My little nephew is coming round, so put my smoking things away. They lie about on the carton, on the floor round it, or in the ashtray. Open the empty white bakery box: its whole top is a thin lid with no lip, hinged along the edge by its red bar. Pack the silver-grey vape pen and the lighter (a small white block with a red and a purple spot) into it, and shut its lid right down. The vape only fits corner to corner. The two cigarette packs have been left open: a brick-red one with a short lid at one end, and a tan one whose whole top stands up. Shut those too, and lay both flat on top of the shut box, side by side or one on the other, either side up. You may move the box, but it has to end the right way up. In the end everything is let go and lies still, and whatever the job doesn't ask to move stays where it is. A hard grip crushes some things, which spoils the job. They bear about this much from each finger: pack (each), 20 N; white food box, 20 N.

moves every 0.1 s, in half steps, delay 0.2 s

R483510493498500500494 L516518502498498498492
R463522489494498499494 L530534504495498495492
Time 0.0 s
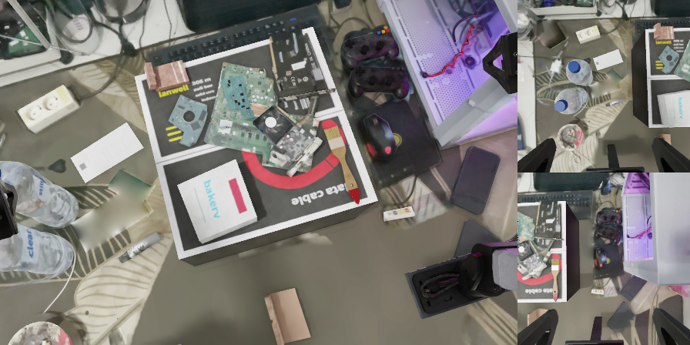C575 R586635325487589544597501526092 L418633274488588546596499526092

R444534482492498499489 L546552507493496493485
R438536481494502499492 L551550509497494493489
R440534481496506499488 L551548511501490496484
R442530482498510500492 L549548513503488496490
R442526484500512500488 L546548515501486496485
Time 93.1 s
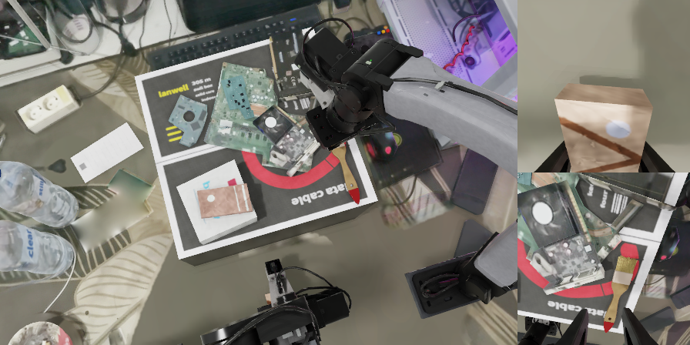C575 R533691317494600506588502548034 L515757237497600500596503527058

hold
hold
hold
hold
L500482498501500496500
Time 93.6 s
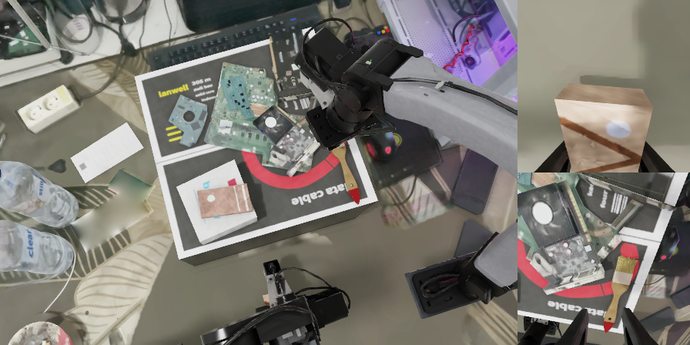C575 R533691317494600506588502548034 L514757237495600500596505527058

L500464500503500492500
L502442502505508491500
L509430509508514489500
L502424516509528491500
L491422519510540497500
L481420521512550504500
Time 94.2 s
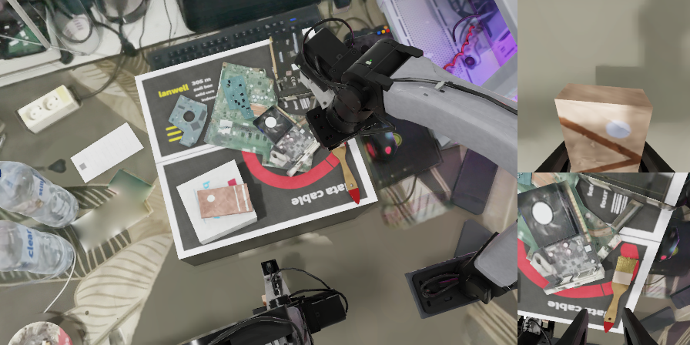C575 R533691317494600506588502548034 L514748237500600502597499524058

L476420529513554506500
L469420532515556510500
L465422533514556512500
L463422533514556512500
L465422533514556512500
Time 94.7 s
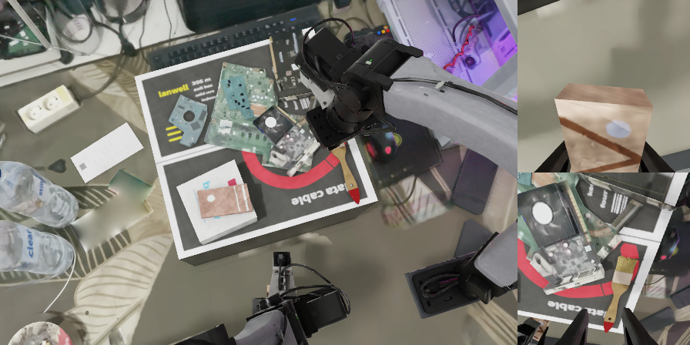C575 R533691317494600506588502548034 L512729240504600507600496493058

L466422538514556512500
L470422540512556512500
L473420547512556512500
L482414552513556510500
L488410557513556508500
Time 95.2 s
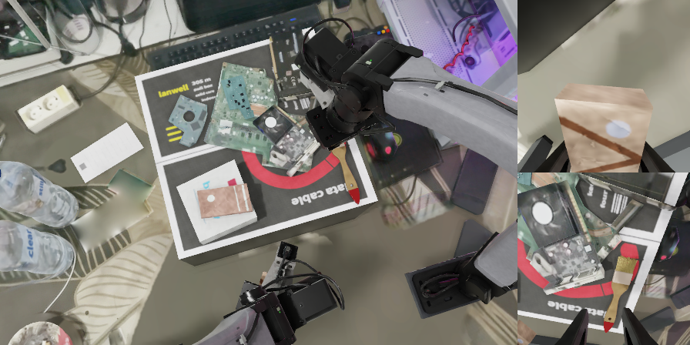C575 R533691317494600506588502548034 L505716244502600510594501466058

L488412559513556508500
L483416562513554508500
L479418564511554508500
L478420568511554508500
L480422572511556508500
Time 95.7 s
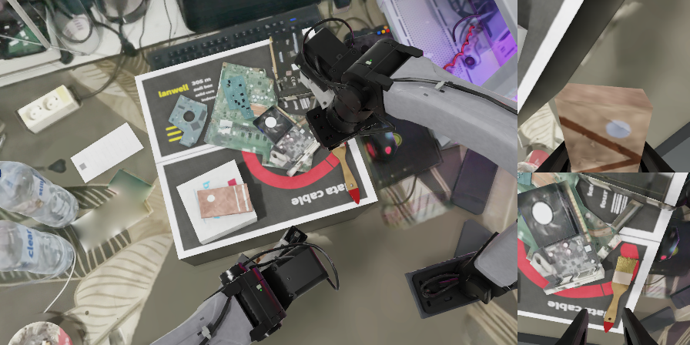C575 R533691317494600506588502548034 L501701252502599512580506440058

L479428576511556506500
L477432577511558506500
L474436581511558506500
L476438583512558504500
L477446588512558502500
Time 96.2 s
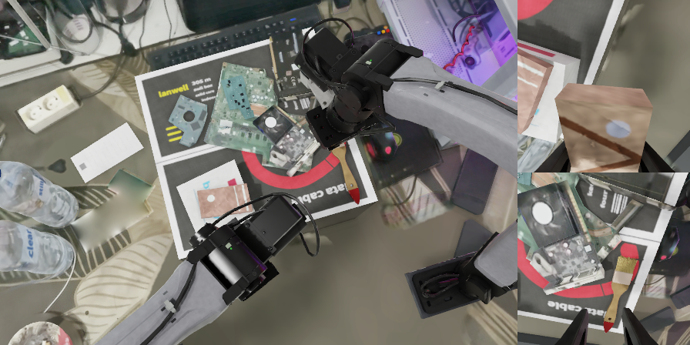C575 R533691317494600506588502548034 L493689266501599514557511419058

L477456588510558501500
L491472565508544501500
L495484560504542501500
L498492556500540500500
L499492563500538498500
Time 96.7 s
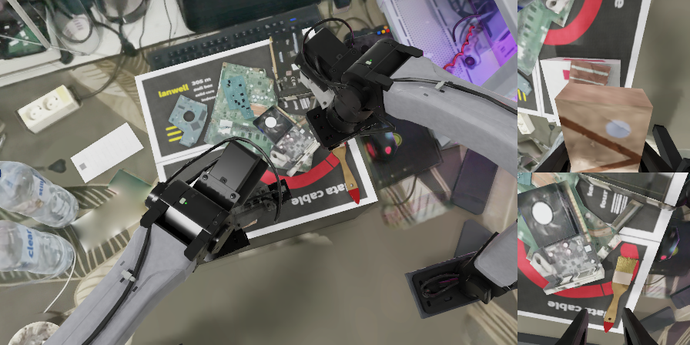C575 R533691317494600506588502548034 L485681278502598518534516408058

L502492555502528498500
L510506540500522498500
L516516529496516497500
L514520528494512497500
L514518530496508497500
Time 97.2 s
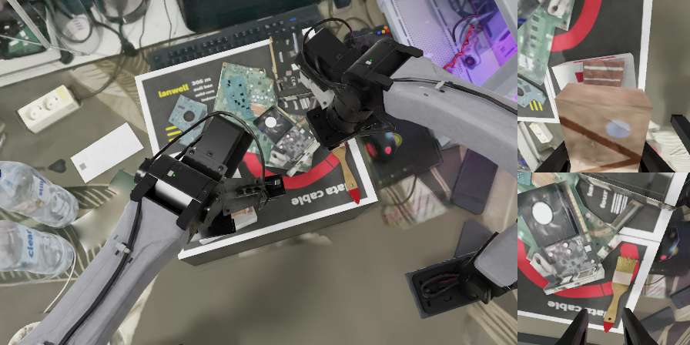C575 R533691317494600506588502548034 L483681283502599516521515403058

L516514531498506498500
L516512531498506498500
L516514531498506498500
L514514528498504498500
L512508526
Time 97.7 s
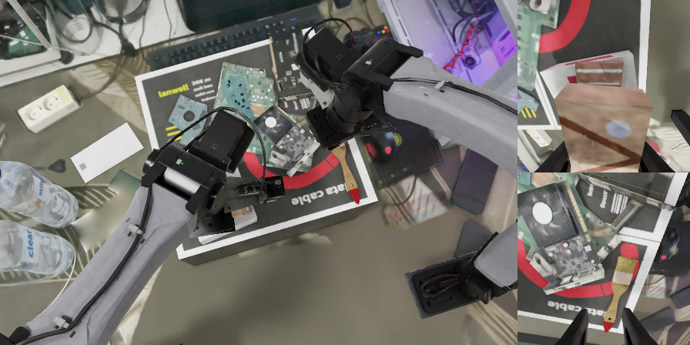C575 R533691317494600506588502548034 L482685284500599511517511402058

L514504526501502494500
L514500526503502494500
L514500526503502494500
L515500524503502494500
L517500525503502494500
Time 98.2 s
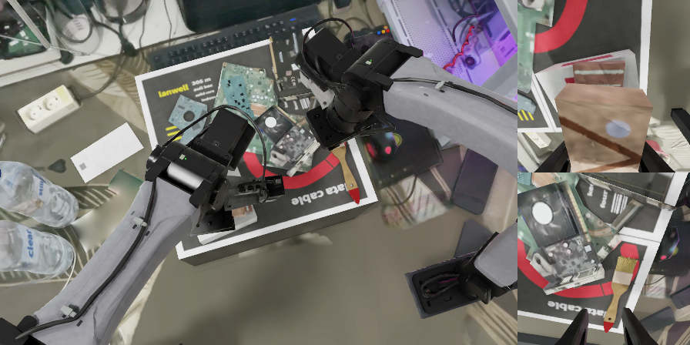C575 R533691317494600506588502548034 L482687284500600509517509402058

L513500522503502494500
L510500516
L506500511
L507500509
L507500509
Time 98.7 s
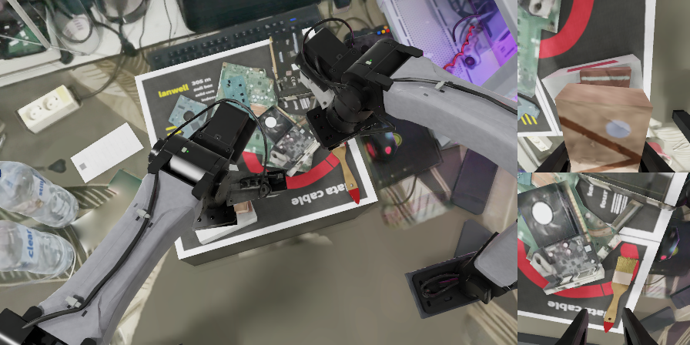C575 R533691317494600506588502548034 L483687286501600509516508402058

L505500509
L503500507
L501498504
hold
hold
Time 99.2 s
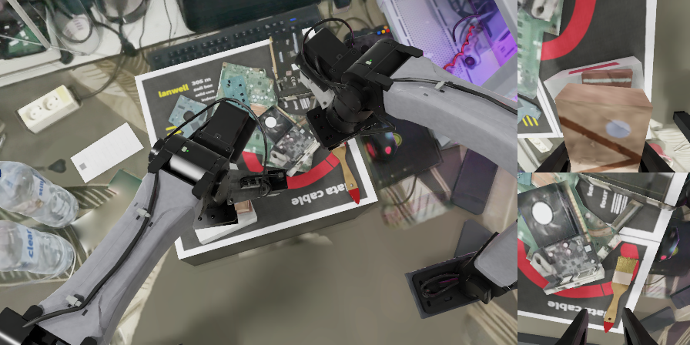C575 R533691317494600506588502548034 L484687287502600509516509402058

hold
L500508500498500502500
L500516500495500503500
L500524500493500505500
L498526498491500505500
L498524498491500505500
L498522498493500505500
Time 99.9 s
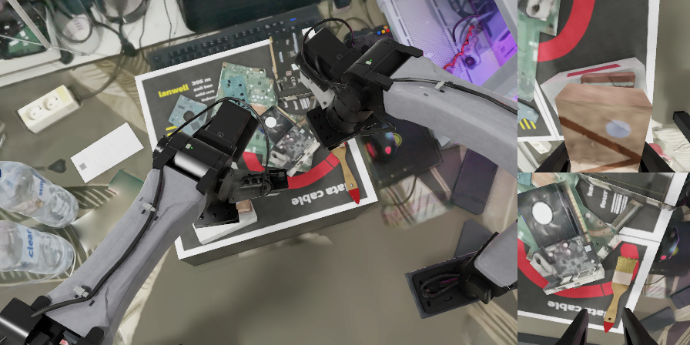C575 R533691317494600506588502548034 L484689287501600507516507401058

L498516498495500503500
L497510495
L499504496
L499504496
L497504495498500502530
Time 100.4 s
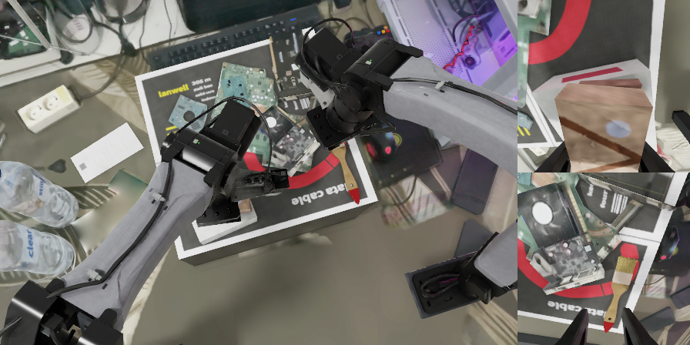C575 R533691317494600506588502548034 L484692288500600505516505401058

L499504496498500502530
L499504496498500502517
L497504495
L499502496
L499502496
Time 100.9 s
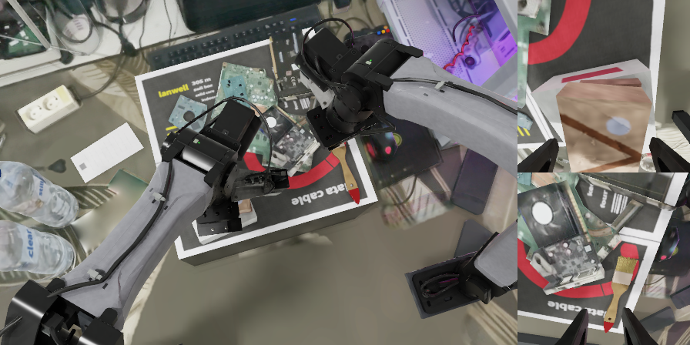C575 R533691317494600506588502548034 L484692288499600505516505401087

L499502496
L499502496
L498486498502500498500
L498472498507500497500
L498452498513500494500
L498432498520502491500
L498410500526502488500
L498402498528502486500
L497406495528504486500
L497412493526504488500
L495436493520502491500
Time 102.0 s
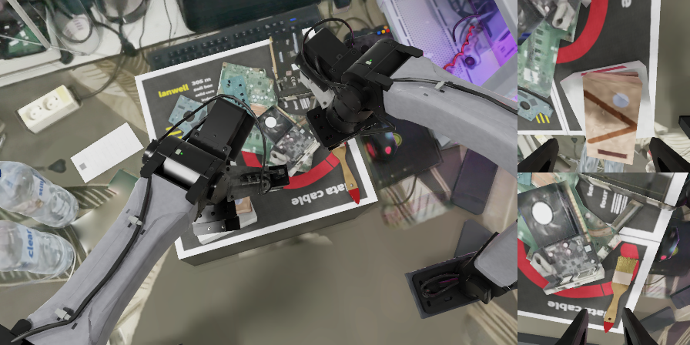C575 R533691317494600506588502548034 L485682289505599516516515402087

L495458493511502495500
L497476493507502497500
L497482493
L497482493
L497482493
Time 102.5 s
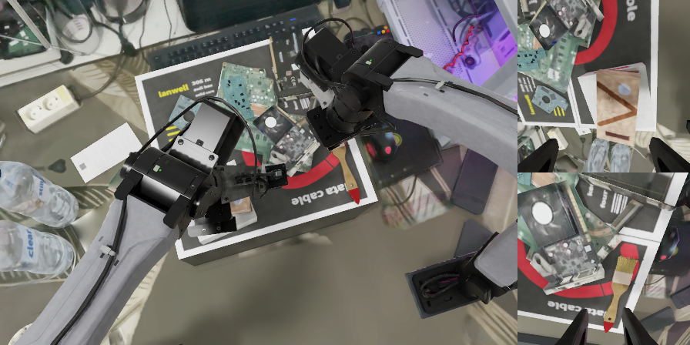C575 R533691317494600506588502548034 L485674289510597524515522404087

L497484493
L497488495
L497496495
L497504495
L497506495
L497506495
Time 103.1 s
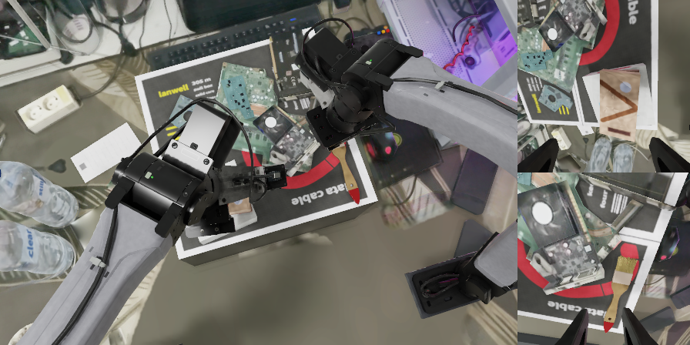C575 R533691317494600506588502548034 L485671289511596527515525404087

L499506496
L498504498
L498504498
L498504498
L498504498
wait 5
